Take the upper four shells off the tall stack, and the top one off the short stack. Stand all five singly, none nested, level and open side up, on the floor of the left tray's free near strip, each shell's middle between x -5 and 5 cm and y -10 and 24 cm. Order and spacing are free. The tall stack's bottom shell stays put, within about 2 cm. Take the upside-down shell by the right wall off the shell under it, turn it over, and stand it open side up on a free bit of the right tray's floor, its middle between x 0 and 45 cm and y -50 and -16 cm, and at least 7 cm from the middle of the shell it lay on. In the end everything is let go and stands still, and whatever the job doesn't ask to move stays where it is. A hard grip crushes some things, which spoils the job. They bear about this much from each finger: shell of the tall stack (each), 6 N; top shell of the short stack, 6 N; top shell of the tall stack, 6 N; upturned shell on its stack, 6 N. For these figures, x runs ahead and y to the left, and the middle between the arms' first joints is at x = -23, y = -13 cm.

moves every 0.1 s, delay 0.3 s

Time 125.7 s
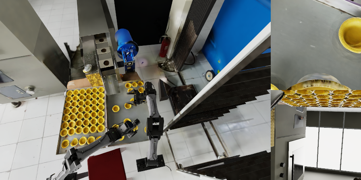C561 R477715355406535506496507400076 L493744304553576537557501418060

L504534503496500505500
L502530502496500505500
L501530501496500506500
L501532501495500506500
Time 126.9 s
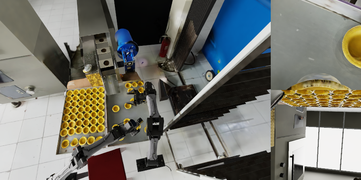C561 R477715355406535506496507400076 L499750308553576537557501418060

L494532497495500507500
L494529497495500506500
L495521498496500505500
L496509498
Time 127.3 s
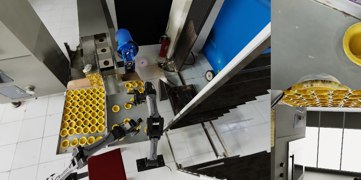C561 R477715355406535506496507400076 L498753308552578536557501418060

L500497500
L500498500
L501497500
L501497500
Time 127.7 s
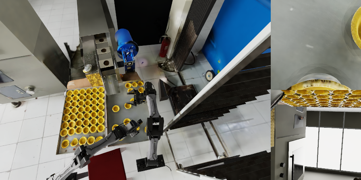C561 R477715355406535506496506400076 L497759307547582533557501418060

L501498500
L501498500
L501498500
L501497500
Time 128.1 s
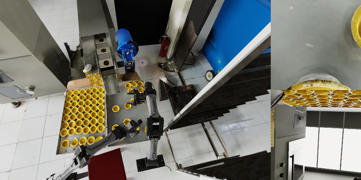C561 R477715354406535506496506400076 L497759307547582533557501418060

L501498501
L501498501
L502499501
L503501502
L505502503
L504506503
L502512502
L499516500
L499515499
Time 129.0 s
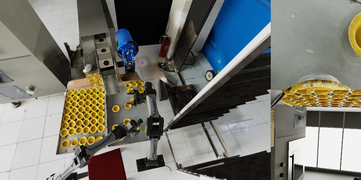C561 R477715354406534506496506400076 L499756308550579535557501418060

L499512499
L498509499499500502516
L498508499499500501516
L498508499499500501510
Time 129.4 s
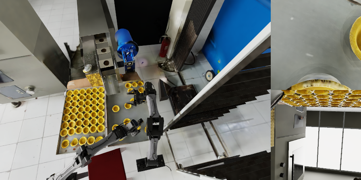C561 R477715354406534506496506400076 L499758308549580534557501417060

L498509499
L498508498
L498508499
L496494497
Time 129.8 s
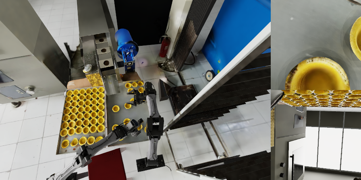C561 R477715354406534506496506400076 L499758308549580534557501417076

L495478497
L487459491
L479440485
L483439487
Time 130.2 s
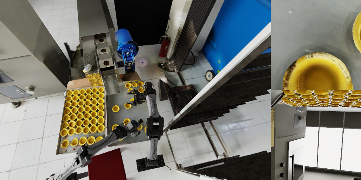C561 R477715354406534506496506400076 L498760307547582533557501418076

L494440494504500495500
L500455499504500495500
L498474499
L497480499
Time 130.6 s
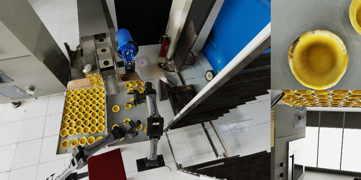C561 R477715354406534506496506400076 L493751304546582532557501418076

L498480499
L498480498
L499480499
L500482500
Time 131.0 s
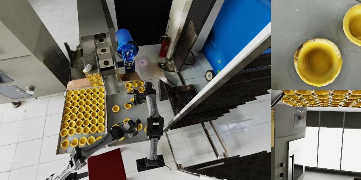C561 R477715354406534506496506400076 L493750304546582533557501418076

L501489501
hold
L500504500
L501504500
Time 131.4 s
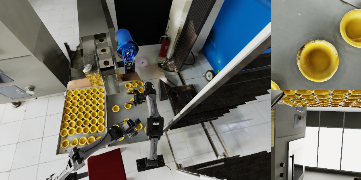C561 R477715354406534506496506400076 L493744304548581534557501418076

L501504500
L501504501
L501504501
L501504501
L501504500
L501503501
L501503501
L501503501
L501504500
L500505500
L500505500
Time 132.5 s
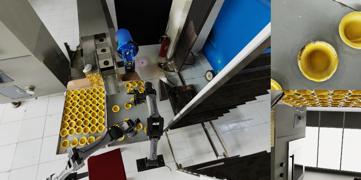C561 R477715354406534506496506400076 L493744304548581534557501418076

L500505500
L500505500
L500505500
L500504500
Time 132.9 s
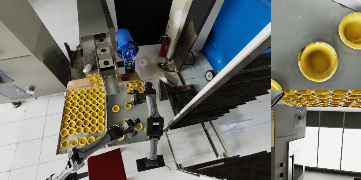C561 R477715354406534506496506400076 L493743304548581534557501418076

L500504500
L500504500
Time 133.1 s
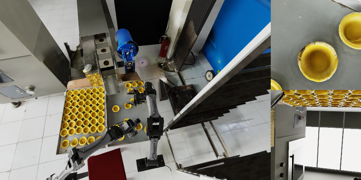C561 R477715354406534506496506400076 L493744304548581534557501418076

done
